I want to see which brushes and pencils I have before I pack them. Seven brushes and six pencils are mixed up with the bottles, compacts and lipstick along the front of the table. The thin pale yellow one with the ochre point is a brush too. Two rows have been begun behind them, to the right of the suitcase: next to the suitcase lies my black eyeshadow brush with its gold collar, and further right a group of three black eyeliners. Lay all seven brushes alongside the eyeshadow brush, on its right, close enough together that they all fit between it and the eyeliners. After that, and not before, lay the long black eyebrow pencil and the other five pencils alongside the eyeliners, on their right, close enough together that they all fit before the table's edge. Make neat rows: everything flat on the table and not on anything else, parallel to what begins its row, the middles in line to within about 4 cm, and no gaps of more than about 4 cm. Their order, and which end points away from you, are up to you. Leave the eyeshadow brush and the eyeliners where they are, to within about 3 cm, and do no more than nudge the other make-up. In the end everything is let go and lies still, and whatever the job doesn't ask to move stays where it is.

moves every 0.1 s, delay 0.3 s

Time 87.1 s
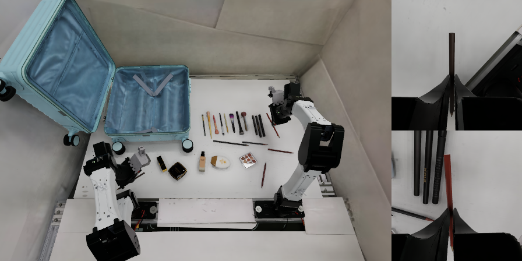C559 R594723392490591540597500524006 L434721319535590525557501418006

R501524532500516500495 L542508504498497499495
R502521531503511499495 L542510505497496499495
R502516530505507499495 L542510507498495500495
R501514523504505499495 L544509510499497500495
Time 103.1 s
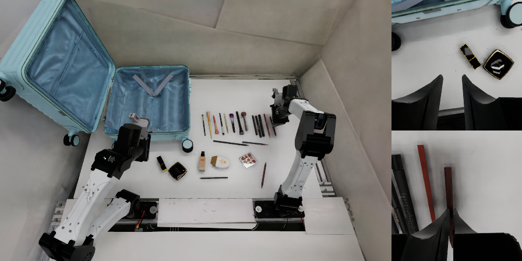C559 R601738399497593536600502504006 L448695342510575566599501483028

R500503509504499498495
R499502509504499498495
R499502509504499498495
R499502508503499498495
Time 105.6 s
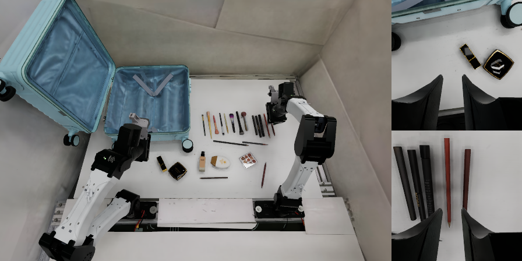C559 R593729396497592539600500509028 L448695342510575566599501483028

R468486471504488501500
R467482474505485501500
R466482476506482501500
R465484477506479502500
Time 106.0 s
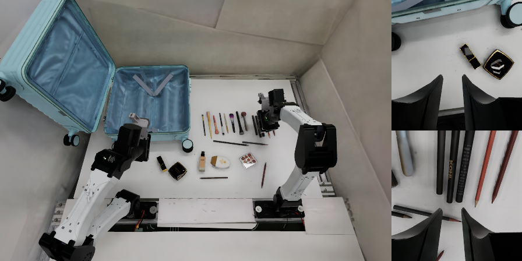C559 R582729384493594534598500519028 L448695342510575566599501483028

R464487475505477502500
R464487475505476503500
R462487475505475504500
R461487474505474504500
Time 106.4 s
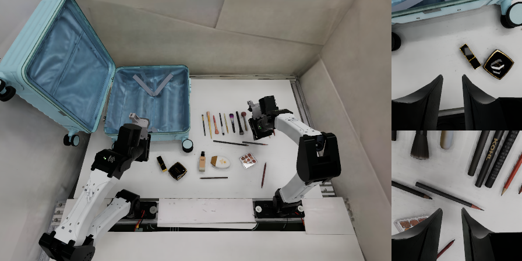C559 R572729374488594533593499536028 L448695342510575566599501483028

R461488473504473504500
R461488473504473504500
R461489472503472504500
R462490470503472504500
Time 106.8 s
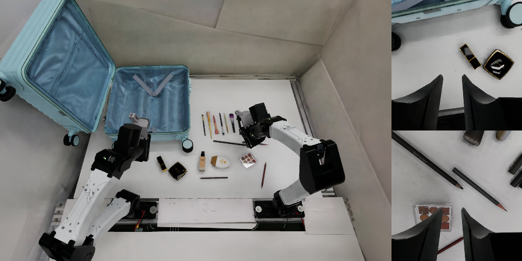C559 R560728364479593529580499560028 L448695342510575566599501483028

R462490469502472504500
R463491468501473504500
R463491468501474504500
R463491466500475504500
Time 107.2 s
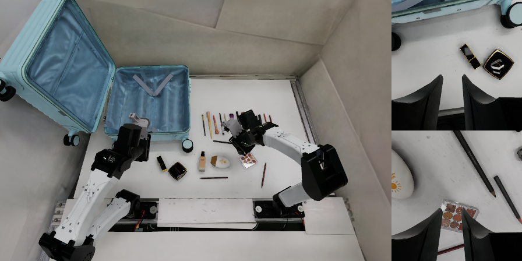C559 R548729355471593523561499579028 L448695342510575566599501483028

R464492465500475504500
R464491466500477504500
R465491467500478504500
R469492471499480504500
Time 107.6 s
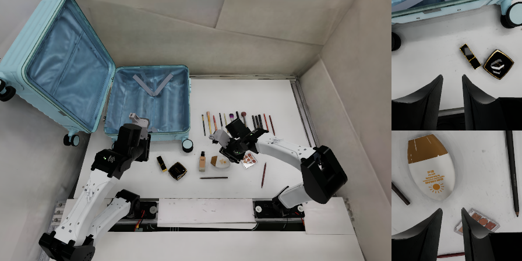C559 R536729345466593515538500592028 L448695342510575566599501483028

R472493475499481504500
R475494481499482504500
R476493485500482505500
R476491490501485506500
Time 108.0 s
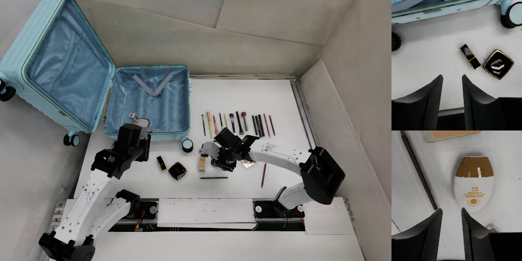C559 R528729335464593507518500598028 L448695342510575566599501483028

R476489494501487507500
R476489498501491507500
R477488500501494508500
R477488501502497508500
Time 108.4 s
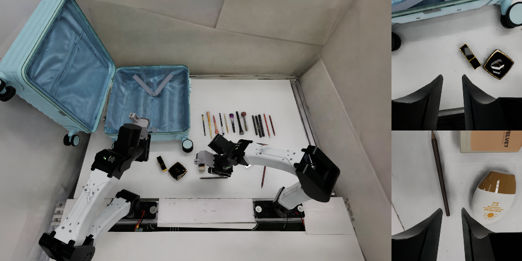C559 R525732330464593500504501600028 L448695342510575566599501483028

R477488501502498509500
R480488502502499508500
R485491501500499506500
R490493499499500504500
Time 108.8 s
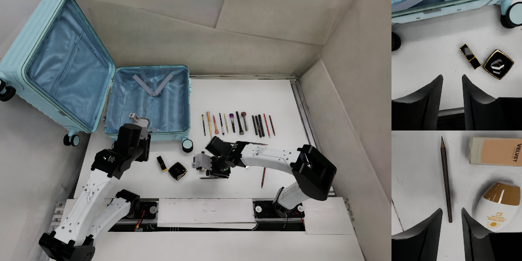C559 R522733329463593499500501600028 L448695342510575566599501483028

R493496497498499503500
R493494497499499503500
R493493498499500504500
R493492499499500504500
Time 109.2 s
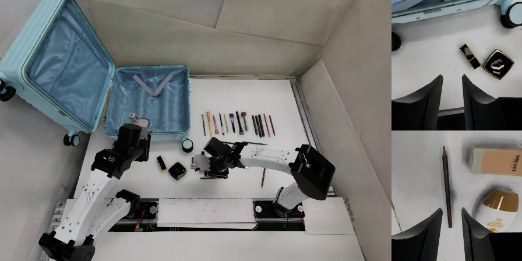C559 R520733329462593499499500600028 L448695342510575566599501483028

R494493499499500504500
R494493499499500504500
R494493499499500503500
R495493499499500503500
R495493499499500503500
R495493500
R496493501
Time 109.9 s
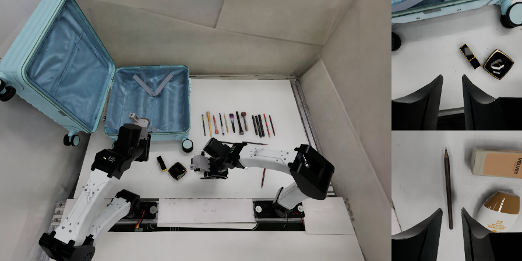C559 R520733328462592499498501600028 L448695342510575566599501483028

R497494502
R497494502
R497495502
R498497502
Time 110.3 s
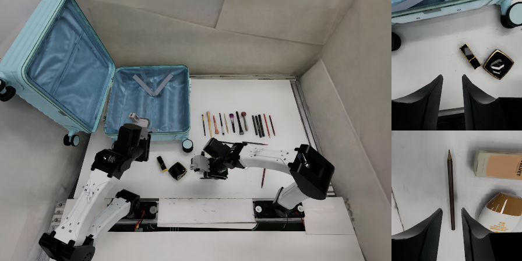C559 R519733328461592497498502600028 L448695342510575566599501483028

hold
hold
hold
hold
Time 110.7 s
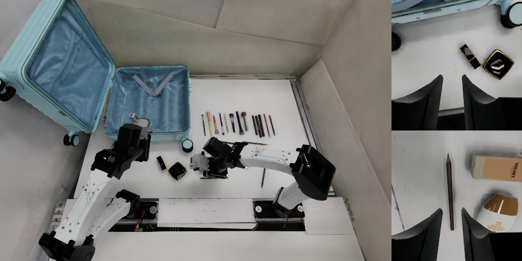C559 R518732328459591498498501600028 L448695342510575566599501483028

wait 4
R496503502501500501500
R491505504503500503500
R491509504503499503500
R492514503502499503500
R496518500
R501522497500499499500
R504523496
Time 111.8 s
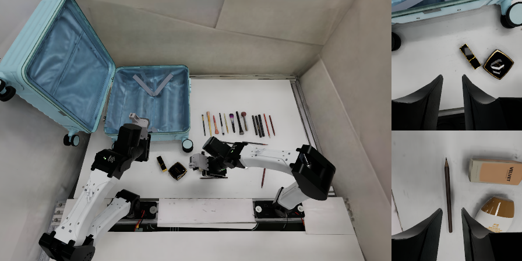C559 R516731329457590499498500600028 L448695342510575566599501483028

R504523495
R505522495499499497500
R507521494498499496500
R509520493498499496500
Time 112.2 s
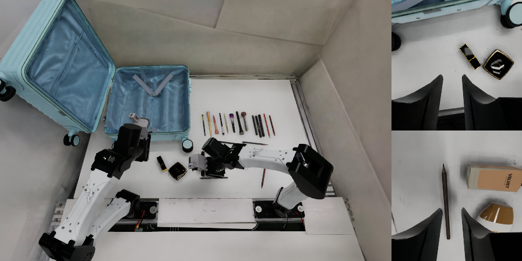C559 R515734330456590500498499600028 L448695342510575566599501483028

R510519493498500496500
R509517493498500496500
R507515495499500497500
R506514495499500497500
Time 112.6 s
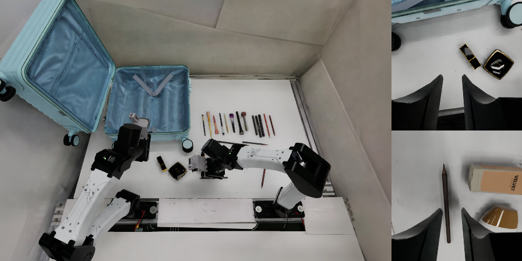C559 R516736329457590499497500600028 L448695342510575566599501483028

R506513495
R507513495499500497500
R506512496
R504507499
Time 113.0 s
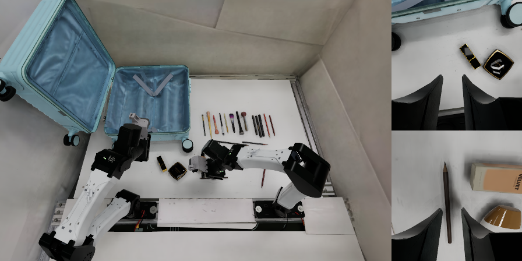C559 R516737329457590499497500600028 L448695342510575566599501483028

R501502501
hold
hold
R500501501500499500472
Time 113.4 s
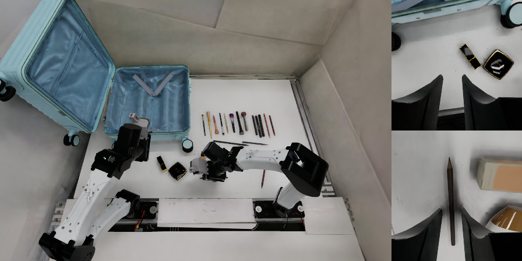C559 R518740327460591497497502600028 L448695342510575566599501483028

R500502501500499500472
R501502501501499500483
R501501500500499500495
R501501500500500500495
R501501500500500500495
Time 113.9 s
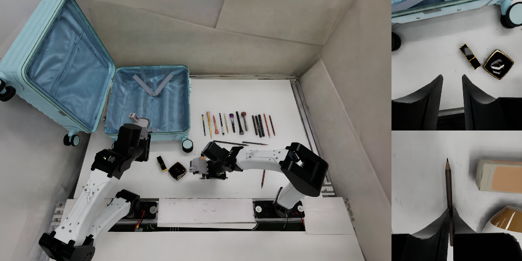C559 R518740328459591498498501600006 L448695342510575566599501483028

R501496500
R501490500
R501478500
R501465500500502500495
R513452512500508500495
R522442525501513501495
R533452532501518501495
R540466532500520500495
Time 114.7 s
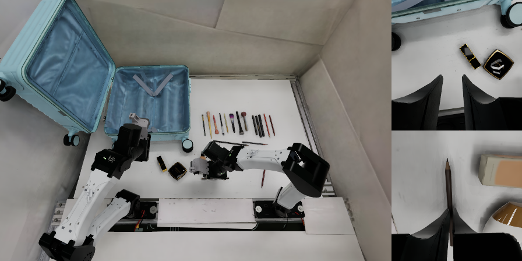C559 R519736327461592497498502600006 L448695342510575566599501483028

R541481527499519499495
R539487526499518498495
R539489527500518499495
R539491527500518499495
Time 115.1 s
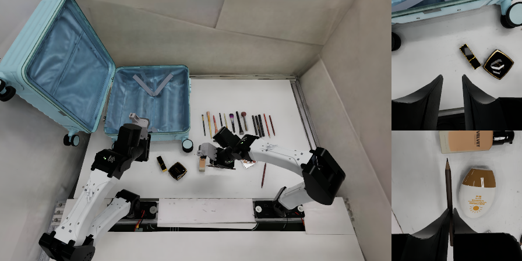C559 R527726337459591506515501599006 L448695342510575566599501483028

R539491527500518500495
R539492527500518500495
R538492527501518500495
R537492527501517500495
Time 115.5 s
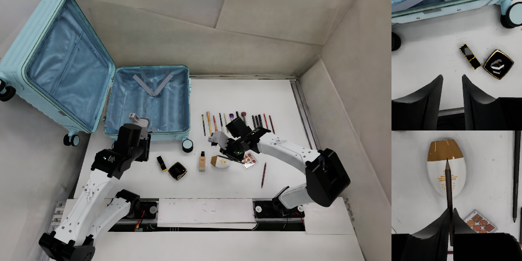C559 R538725346462592513534501594006 L448695342510575566599501483028

R537492528501517500495
R536492530501517500495
R536491532501517500495
R534489535502517500495
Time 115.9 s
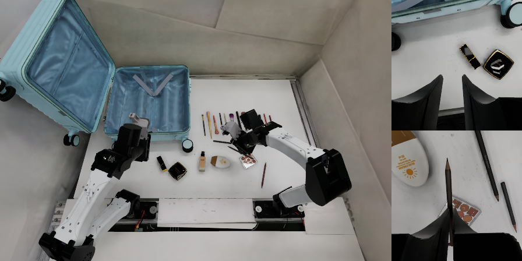C559 R552725356466592521555502584006 L448695342510575566599501483028

R534487537503518500495
R535488537503518500495
R536488537503519500495
R536488538503519500495
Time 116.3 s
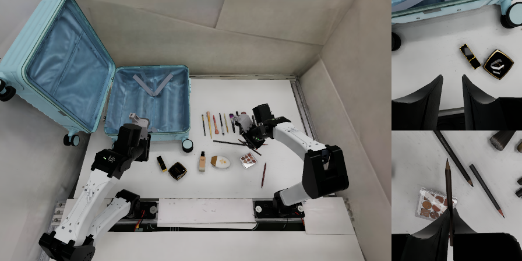C559 R564726364471592525569502572006 L448695342510575566599501483028

R536487539504520500495
R536487539504520500495
R538487539504521500495
R539487539504521499495
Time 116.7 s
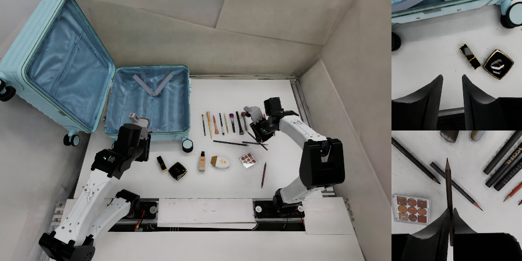C559 R574726373476593529581503559006 L448695342510575566599501483028

R539487540504521499495
R539487540504521499495
R540487539504523499495
R541488538504525499495
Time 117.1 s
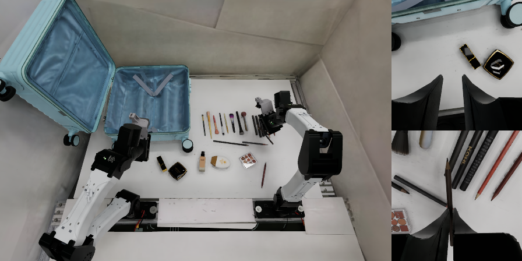C559 R584726381481593533590503544006 L448695342510575566599501483028

R531488528504520499495
R530490529505519499495
R530493532506519499495
R528492533507518498495
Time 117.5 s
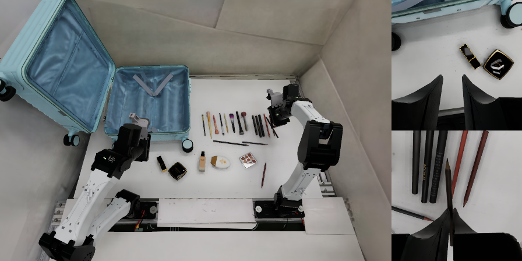C559 R596727392490592537597501523006 L448695342510575566599501483028

R526497531508514498495
R522501527507510498495
R517503524507505498495
R515506520506502498495
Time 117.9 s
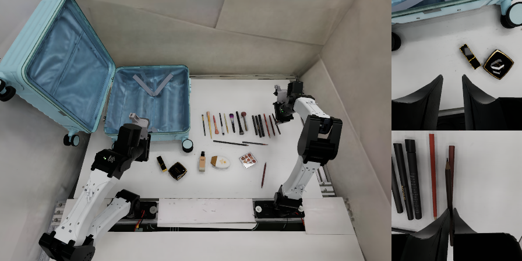C559 R602729397495592538599501510006 L448695342510575566599501483028

R512503515505502498495
R510502511504502498495
R508503507503501499495
R507505503501501499495
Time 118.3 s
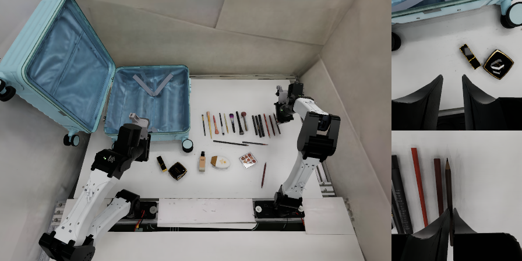C559 R605734401497591540600501506006 L448695342510575566599501483028

R506506500
R505506499
R505506499500501499495
R505506499
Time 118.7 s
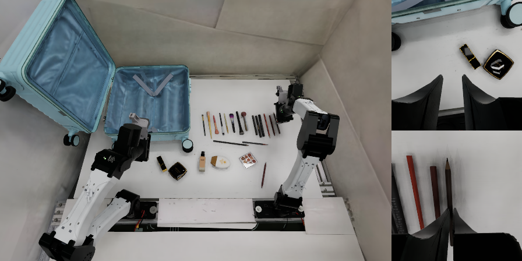C559 R606736402497591541600500506006 L448695342510575566599501483028

R505504500500501499495
R505502500
R505499502
R505498501
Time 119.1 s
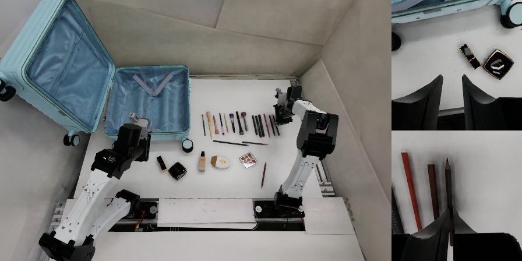C559 R605739401497592540600501506006 L448695342510575566599501483028

R505498501
R505499501
R505498501
R505498501
R504498501
R503498501
R502498501
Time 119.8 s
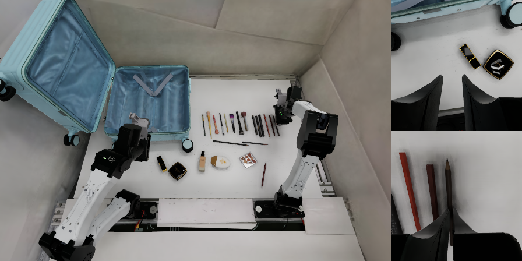C559 R606739401497591540600501505006 L448695342510575566599501483028

R502498501
R502498501
R502498501
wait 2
R498499501
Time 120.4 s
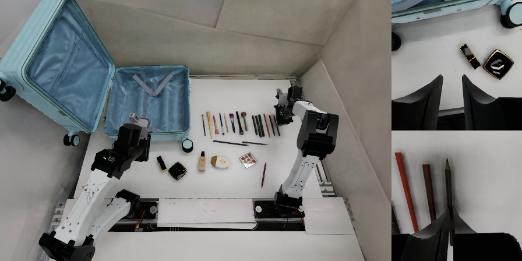C559 R607739401498591540600500505006 L448695342510575566599501483028

R498499501
R498499501
R498499501
R498499501
R498499501
R498499501
R498499501
R498499501
hold
R499499500500500501520
R499499500500500501520
R499494500500500501518
R499489500
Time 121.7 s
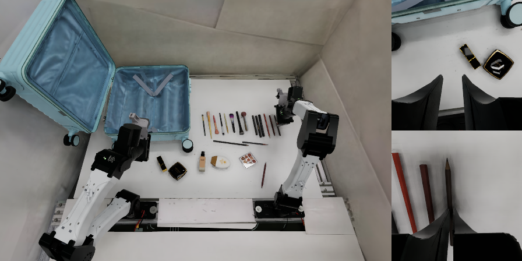C559 R607739401499592540600499505006 L448695342510575566599501483028

R499477500
R499466499500499500500
R482458491501495500500
R466453483501491500500
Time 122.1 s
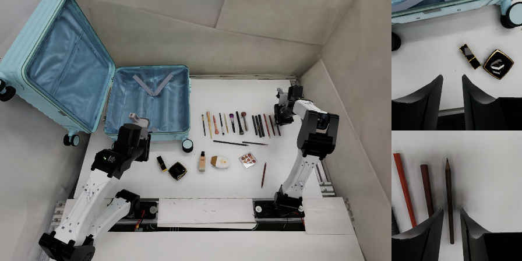C559 R607738402499592540600499505024 L448695342510575566599501483028

R454460477501486500500
R448474475500483500500
R450493471498481501500
R455505467496480501500
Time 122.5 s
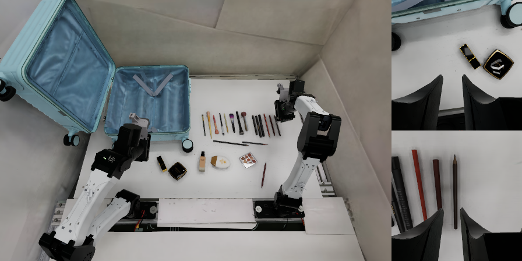C559 R601726401497591542599499511024 L448695342510575566599501483028

R456506469496478501500
R455500472499476501500
R454497475500474501500
R454497473500473501500
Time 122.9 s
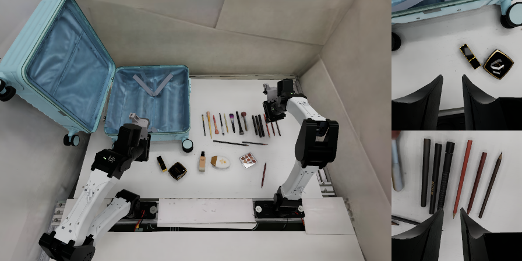C559 R587724394489592538595499530024 L448695342510575566599501483028

R454499473500472501500
R455501471499471501500
R455501471499471501500
R456501471499471501500
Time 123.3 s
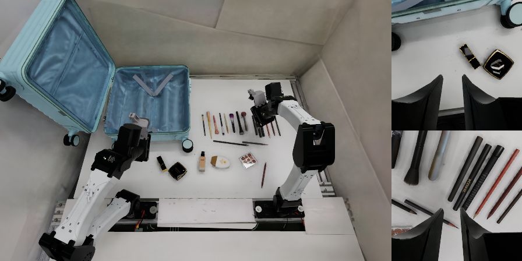C559 R572723389479591535585499553024 L448695342510575566599501483028

R457501471499471501500
R457502470498471501500
R463503472498472501500
R468505474498473501500
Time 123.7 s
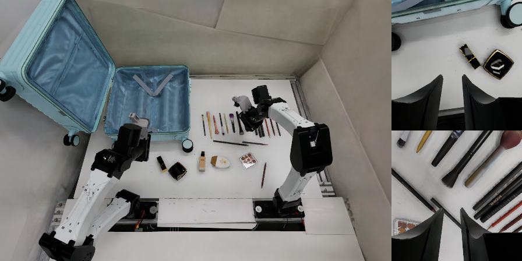C559 R558723384470591528566499575024 L448695342510575566599501483028

R475507478498473502500
R478510480498472502500
R482512482498472502500
R484514484498472501500
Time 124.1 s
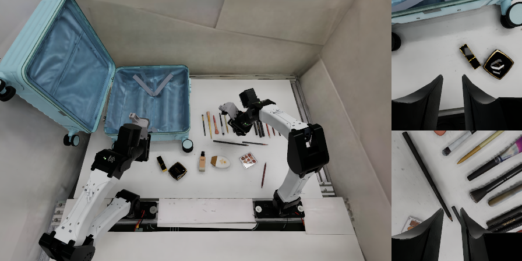C559 R548723379465591520546499589024 L448695342510575566599501483028

R488513489499478501500
R490510494500484502500
R491509498500492502500
R492508500500498502500
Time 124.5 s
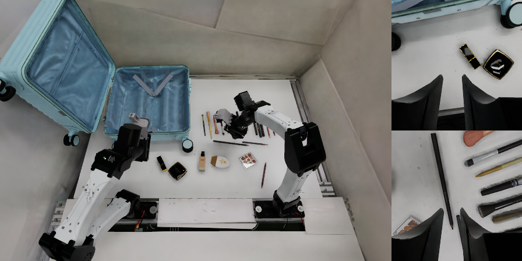C559 R543727375461591509520499598024 L448695342510575566599501483028

R492507500
R494507497499500502500
R497509494497500502500
R498511491496500501500
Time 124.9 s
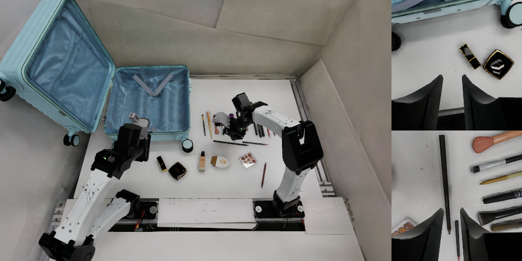C559 R542729375460591507515498599024 L448695342510575566599501483028

R499511490496500501500
R499510490496500501500
R499509490496500501500
R499509490496500501500
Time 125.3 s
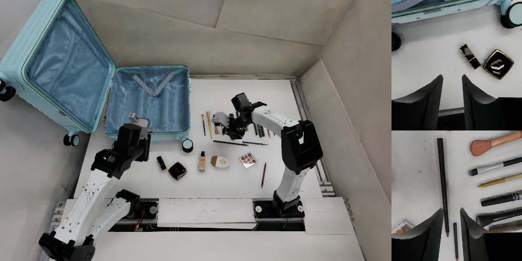C559 R542729376460591508515498599024 L448695342510575566599501483028

R499509490496500501500
R499509490496500501500
R499509491496500501500
R498506493497500501500
R498503496
R498500498
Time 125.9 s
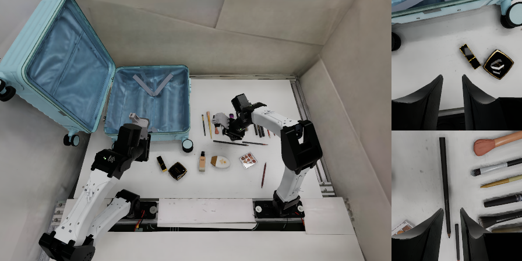C559 R542731374460591506514500599025 L448695342510575566599501483028

hold
hold
hold
hold
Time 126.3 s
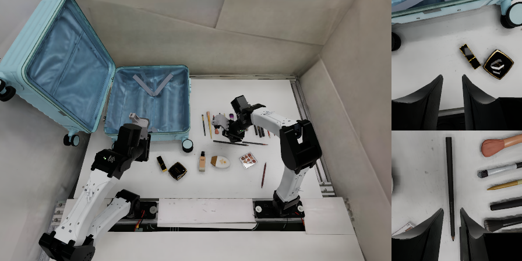C559 R541732373459591504514502599025 L448695342510575566599501483028

R498502504502500500505
R495504508504500501505
R494508508503499501500
R495512506
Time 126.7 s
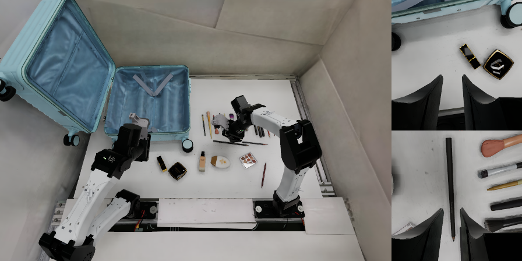C559 R541732373459591504515502599026 L448695342510575566599501483028

R497514503
R499514501
R500512501
R500510502
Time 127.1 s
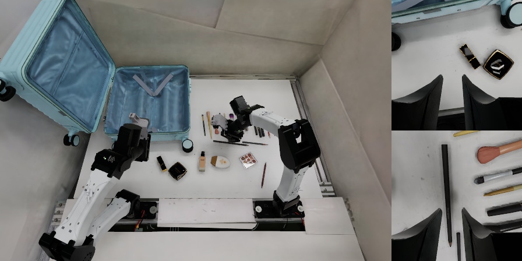C559 R540734374458590506514500599029 L448695342510575566599501483028

R501510500500500499500
R501510498499500499500
R502509497498500499500
R502507497
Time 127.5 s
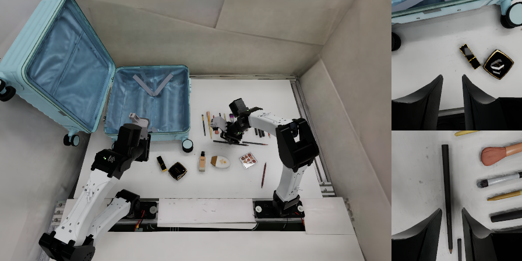C559 R540737374458590506514500599029 L448695342510575566599501483028

R502505498
R502503499
R501503500
R501502501
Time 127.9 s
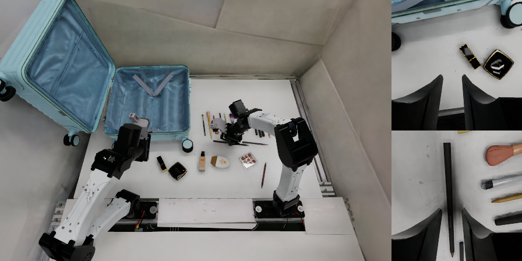C559 R540739373458591505514501599029 L448695342510575566599501483028

R501502501
R501502500
hold
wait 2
R501501501500500499471
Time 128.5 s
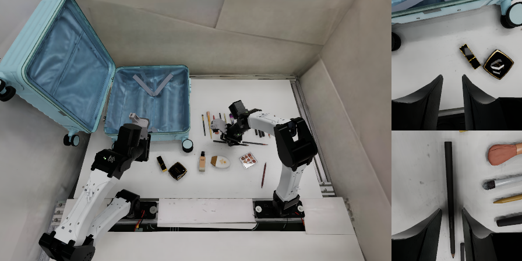C559 R540739373459591504514501599029 L448695342510575566599501483028

R500502500500500499471
R500502500500500499482
R501502500499500499494
R501502500500500499494
R501501499500500499494
